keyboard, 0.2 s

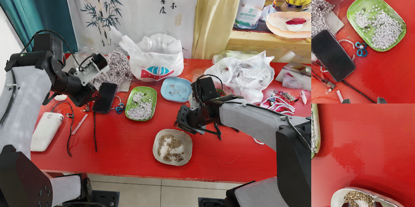R 87 638 381, -42 86 29, 86 48 -17, 24. L -191 499 414, 35 83 43, 66 10 -74, 29. Camera 699, 0 80 60, 100 0 0

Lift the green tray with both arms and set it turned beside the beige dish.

R> a7 r1 w15 i2 e1 l1 L> d4 f5 i1 e3 x1
